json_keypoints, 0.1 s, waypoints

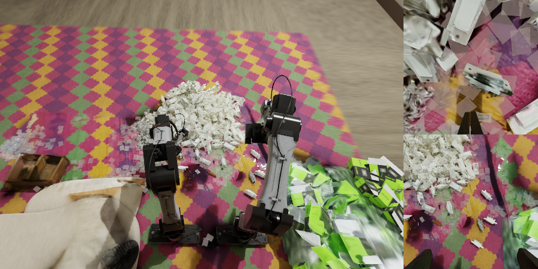R 277 -178 305, 46 0 -89, -2 -100 -1, 92. L 348 170 39, 16 -11 -98, -65 -76 -2, 3. Camera -187 47 986, 57 -1 -82, 1 -100 2
{"right": {"points": [222.0, -178.5, 411.9, 278.2, -122.2, 306.0, 275.8, -234.3, 304.5]}, "left": {"points": [329.1, 183.3, 156.4, 340.4, 161.0, 38.4, 355.5, 178.7, 38.8]}}

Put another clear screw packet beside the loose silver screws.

{"right": {"points": [222.0, -178.4, 412.1, 278.3, -122.2, 306.2, 275.9, -234.3, 304.7]}, "left": {"points": [329.0, 181.9, 156.9, 339.5, 158.5, 38.9, 353.9, 181.3, 38.7]}}
